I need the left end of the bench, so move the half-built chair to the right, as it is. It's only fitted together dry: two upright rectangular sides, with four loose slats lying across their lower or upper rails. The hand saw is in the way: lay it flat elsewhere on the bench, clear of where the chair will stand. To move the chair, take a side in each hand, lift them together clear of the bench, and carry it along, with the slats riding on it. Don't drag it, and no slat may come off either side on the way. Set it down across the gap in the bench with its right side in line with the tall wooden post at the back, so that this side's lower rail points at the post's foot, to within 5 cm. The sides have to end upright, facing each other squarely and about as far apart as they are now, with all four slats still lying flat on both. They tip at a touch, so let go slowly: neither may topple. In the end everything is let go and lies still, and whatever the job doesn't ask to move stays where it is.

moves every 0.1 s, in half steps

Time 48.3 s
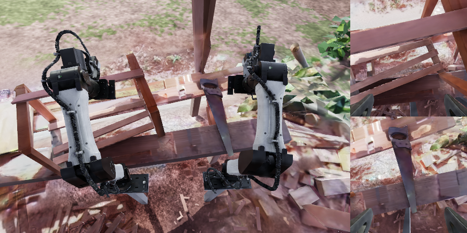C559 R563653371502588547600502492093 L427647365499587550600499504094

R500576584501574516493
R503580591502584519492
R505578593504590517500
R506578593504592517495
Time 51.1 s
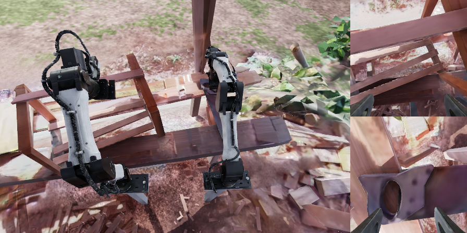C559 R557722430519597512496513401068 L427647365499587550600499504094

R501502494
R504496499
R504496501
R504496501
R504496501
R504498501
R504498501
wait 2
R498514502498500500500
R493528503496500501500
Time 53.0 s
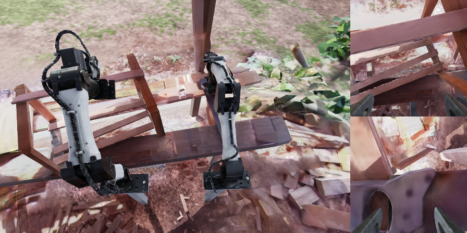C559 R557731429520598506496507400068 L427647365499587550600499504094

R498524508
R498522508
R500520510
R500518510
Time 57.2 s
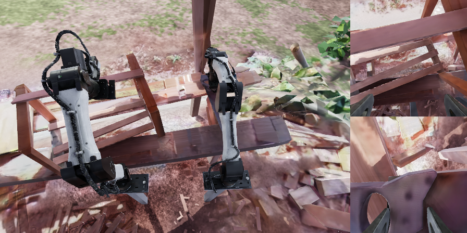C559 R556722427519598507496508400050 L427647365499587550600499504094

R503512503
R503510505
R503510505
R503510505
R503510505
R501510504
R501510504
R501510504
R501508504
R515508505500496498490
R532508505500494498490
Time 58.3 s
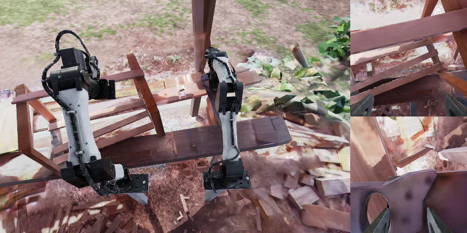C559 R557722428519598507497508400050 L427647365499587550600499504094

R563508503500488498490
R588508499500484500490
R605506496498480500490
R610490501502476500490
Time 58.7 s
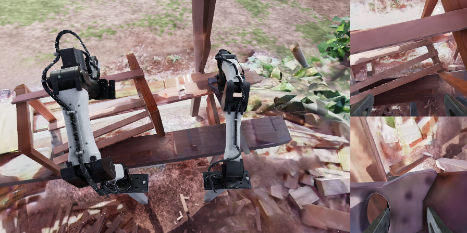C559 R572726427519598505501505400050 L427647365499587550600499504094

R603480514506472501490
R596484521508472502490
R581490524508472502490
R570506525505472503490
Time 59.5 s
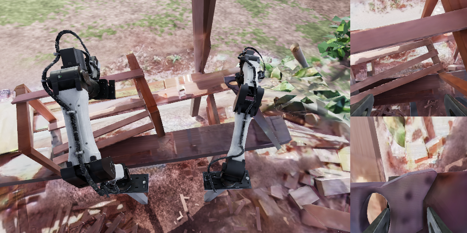C559 R597727430519597512517509402049 L427647365499587550600499504094

R487556501497494505490
R487554503497496505490
R485552503497496503490
R486544507
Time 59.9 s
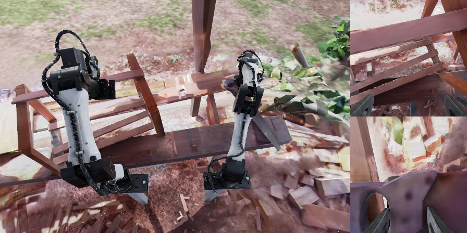C559 R597732430518598510518507402049 L427647365499587550600499504094

R488536508
R488530508
R489526506
R489526504
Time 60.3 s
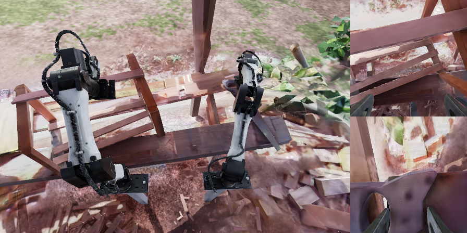C559 R597733430518598511518508402049 L427647365499587550600499504094

R489526504499498504519
R489526504499498504519
R489526502499500504517
R492526500
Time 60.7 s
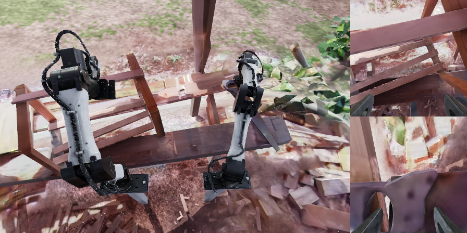C559 R597733431519598512518509402067 L427647365499587550600499504094

R493526496
R491524494495500505500
R491522492495500503500
R493516492
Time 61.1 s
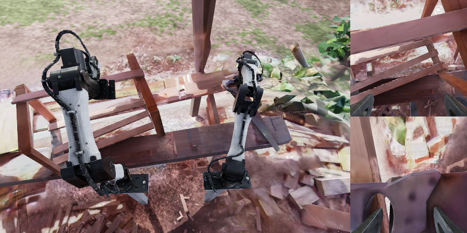C559 R597733431518598513519509402067 L427647365499587550600499504094

R493516492
R493516492
R493516492
R493516492
R493516492
R493516492
R493516494
R493516494
R493516492
R493516492
R493516492
R490502490
R488486487
R484464478
R480444471
R468414458
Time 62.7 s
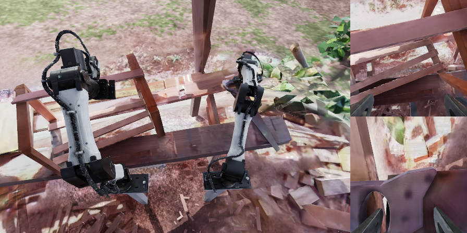C559 R597733430518598512519508402067 L427647365499587550600499504094

R461382455
R454358457507484497500
R447340462512468490500
R436332466519450486508
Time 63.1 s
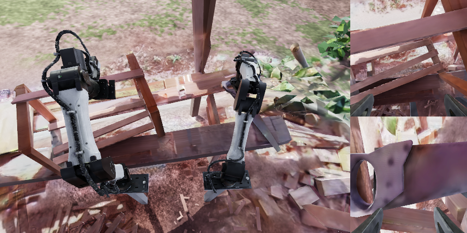C559 R589725420515599506524502403067 L427647365499587550600499504094

R429330481527438481508
R422332483529430480509
R418332480529424478505
R420334474528422475507 L489498496
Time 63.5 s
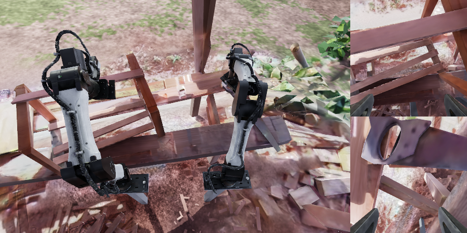C559 R573705413516597519559506419079 L427647365499587550600499504094

R419334468528422475505 L479494493
R419334466528422475507 L458490485
R418336462528422475505 L447484478
R416342455526420475508 L433482471502498502500
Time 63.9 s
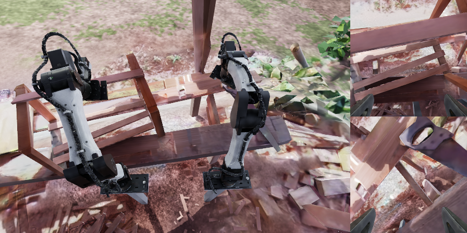C559 R558685409512593536586508450088 L418646362495587550600501509094

R413348447522420474506 L425482468503494505500
R400362442521424478505 L418488462504484511500
R388370441522428482500 L412488463504476517500
R368376449529434488500 L408488464508470522500
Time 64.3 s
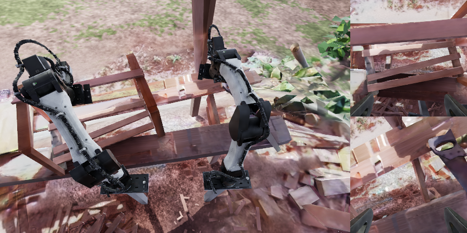C559 R539672403504589545599502487094 L404646356485586549597505522094

R356376455534438495500 L395488465509466526500
R349372459539440500500 L392492462509472526500
R350368464540442503500 L391492466507478524500
R354372465542448505500 L396498469506490518500
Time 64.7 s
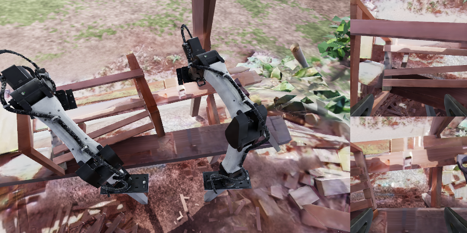C559 R513663396489585552598499521094 L387646349468583546591513539094

R356378465541454507500 L400502472505500513500
R365402463533472507500 L400514479505506507500
R372420466529488508500 L403520485503512503500
R380444470521502507500 L406514490505514503500
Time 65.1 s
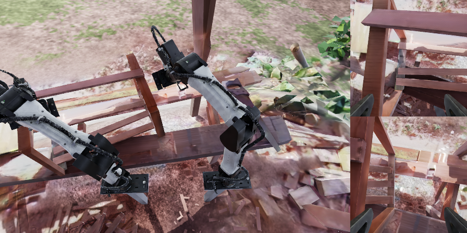C559 R487655388476579556590498543094 L371650342465583543589515543094

R386466467515510505500 L406504490507514506500
R408474470513514505500 L414494492510514510500
R430474473511518506500 L422492493510514510500
R459472483511518506500 L441490498509512508500
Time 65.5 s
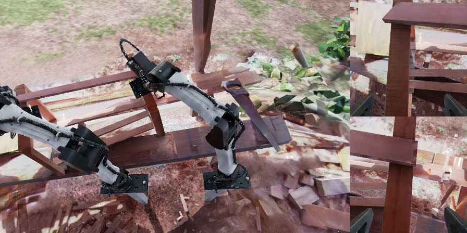C559 R469658382475579556589496545094 L359653338466583543589515542094

R472472490510518508500 L451488502509512506500
R495468497511516506500 L470486508509510506500
R506462501511514506500 L484486509509508506500
R513456507510512508500 L494486511507508504500
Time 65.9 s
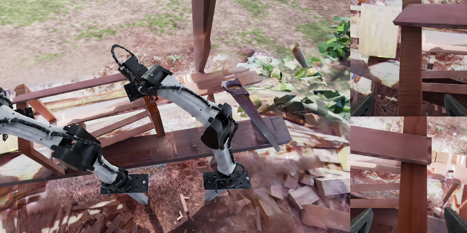C559 R464660380478579557591496542094 L354654337466583545590516540094

R515452507510510508500 L496486511507506504500
R513454507510510508500 L496486511507506504500
R513454507510510508500 L494486511507504504500
R511460504511508506500 L494488509505504503500
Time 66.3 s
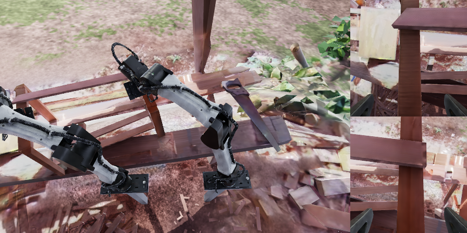C559 R464658380478577559592496539094 L354653338466582546591516539094

R510470502507504506500 L495492505
R509476498505502503500 L495498503
R507478497
R505480497
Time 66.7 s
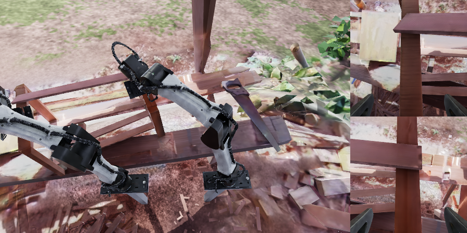C559 R465657381479576562593495537094 L353652339466581548591516538094

R505480495
R503484497
R500492498
hold
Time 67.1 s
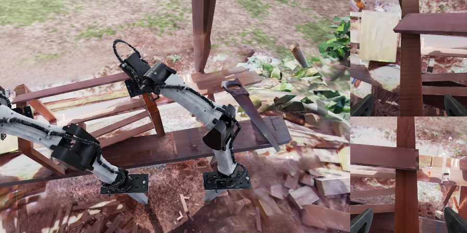C559 R466654381478575563593497537094 L353652339466581548591516538094

R498506500
R498506500
R496506499
R498506500
R498506500
R498506500
R498506500
R498504500
R498506500
R492516509 L499510506
R488526518 L497520512
R481542533498498500493 L491536521500498500490
R474556546498498500493 L491554525498496498490
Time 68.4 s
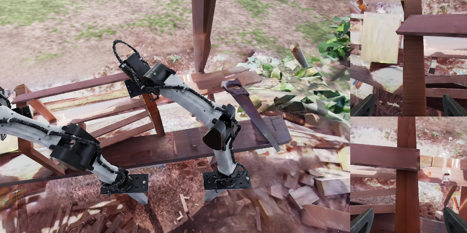C559 R465654381477575563593497537091 L351653339464580549591517538090

R468570552496498499486 L489560530499496496485
R469582559495498497490 L485556532498496498490
R472580553495496497489 L484546527500496500490
R474570546496496499494 L485546521498496498495
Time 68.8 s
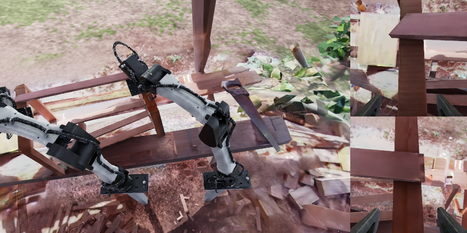C559 R463661387478575563593496537075 L349659343464579549591517538074

R476556538498496500491 L488544518497496495492
R476550534498496502494 L490544516497496495494
R482546529 L497538512497496495500
R487544524494496499500 L503534507497496493500
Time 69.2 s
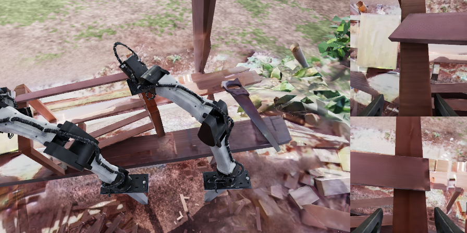C559 R461664390477574563593497537067 L347662346463579550591518538067

R488540520495498497500 L505528505497496493500
R488538518495498497500 L505526503495496493500
R488536516 L507528504495496493500
R488532516 L507528504495496493500
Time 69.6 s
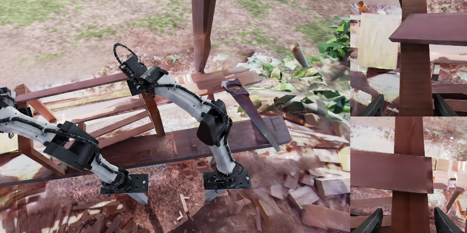C559 R461666390478575562593497537067 L347662346463579550590518539067

R491524514 L507524504497496493500
R494510511 L504516501497496495500
R495498505 L500506500
R495490503
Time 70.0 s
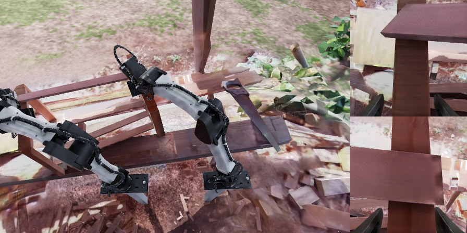C559 R460670392478577561592496538067 L348665346464581547590516540067

R498490502
R498492502
R500496500
hold
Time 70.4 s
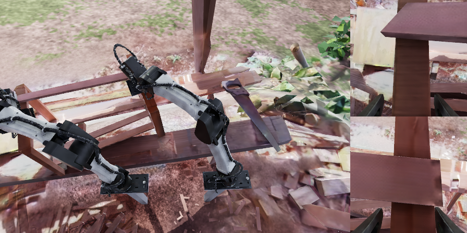C559 R459669392477576561592497538067 L348665346464581547590516540067

hold
hold
R502500498500500500460 L500500500500502500460
R502500498500500500460 L500500500500502500460
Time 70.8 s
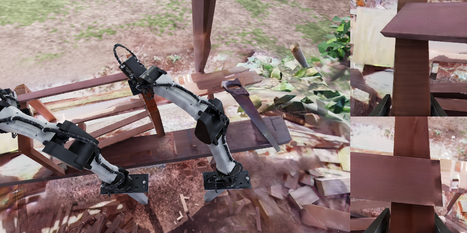C559 R459669392477576561592497538049 L348665346464581547590516540049

R502500498500500500460 L500498500500502500460
R500500498500500500461 L500498500500502500463
R500500498500500500461 L500498500500502500463
R500500498500500500461 L500498500500502500463
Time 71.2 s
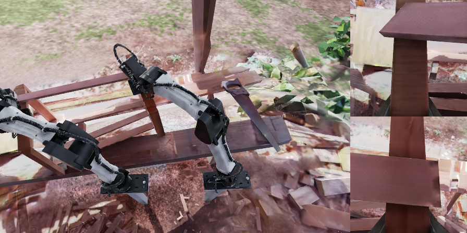C559 R460669392477576561592497538040 L348665346465581547590516540038

R500496498 L500494500
R500492498 L500490500
R500484498 L500480500
R498474498 L500472500
R500464498 L500462500
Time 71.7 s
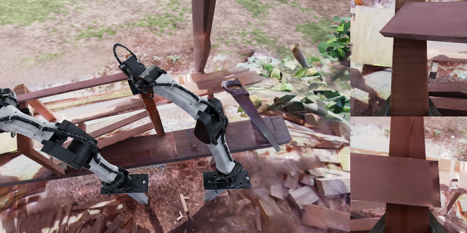C559 R459669393478576561592496538040 L347665346466582546591515540038

R501454496 L502452498
R503450495 L504448499
R506444493 L509444498505500505490
R508446493 L511444496505500507490
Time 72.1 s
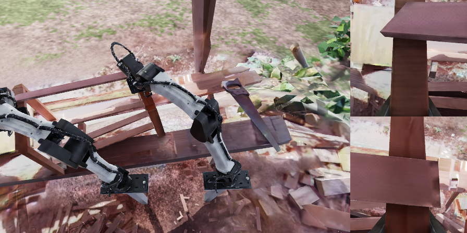C559 R458668393479578559592495538040 L346665347468583546591514539038

R510446494505500505490 L511446496505500507490
R510446492507500508490 L511446496507500508490
R508446493507500508490 L511446498506500510490
R508446493507500508490 L511446498508500510490
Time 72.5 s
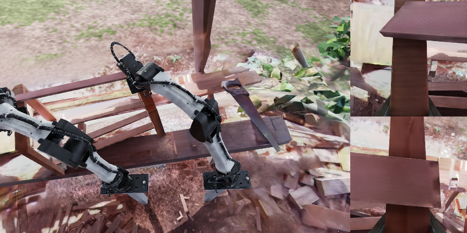C559 R458668393479578559592495539040 L347665346468584545591513539038

R508446493507500508490 L511446498508500510490
R508448493507500508490 L508448500508500510490
R505450495507500508490 L505450503508502510490
R503454497509500508490 L503454507510502512490
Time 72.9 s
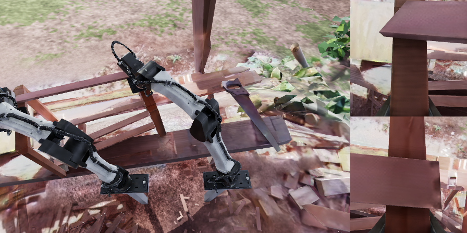C559 R460668392481580557592495538040 L348664345470585543591512540038

R500456498509500508490 L498456508511502515490
R496456507512502511490 L494460511511502515490
R494456511512502511490 L491462512511502515490
R494456511512502511490 L489468512510502512490
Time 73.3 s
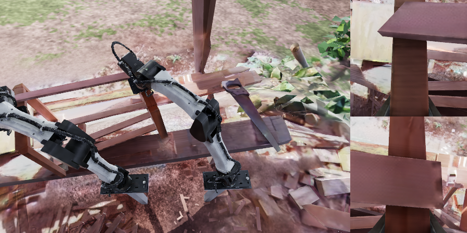C559 R461667391481581556592495539040 L350661345469584544591513540038

R496458511512502511490 L485478511508502510490
R494466511512502511490 L485484511508502510490
R494474511510502508490 L486488509507502508490
R491484512509502506490 L489492506503500507490
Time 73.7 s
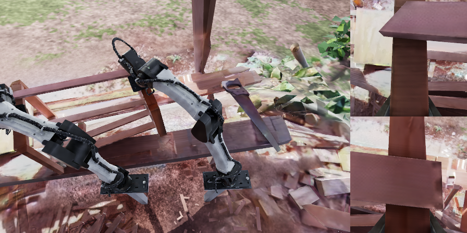C559 R461662391478578558592497539040 L349659346467582547591514539038

R491496514507502504490 L493496503
R493506513
R496508509
R498510508 L499502496
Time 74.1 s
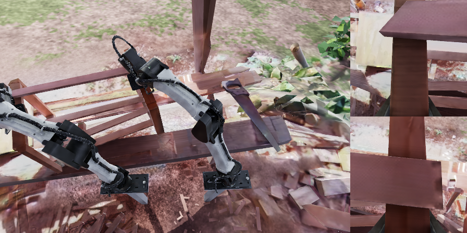C559 R460661392476576560592498539040 L348658347466581548591515539038

R499512506 L499502496
R499514504 L499502496
R502514502 L499502496
R502514500 L500504498
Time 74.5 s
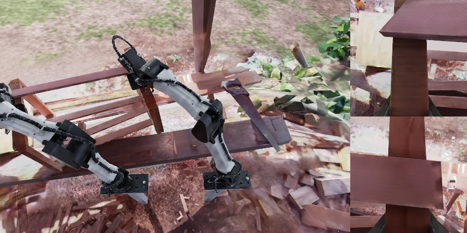C559 R460661392476576561592498538040 L348658347466581548591515539038

R502512500 L500502498
R502508500 L499502496
R502506500 L499504496
R502506500 L499504496
R502506500 L498504498
R502506500 L499504496
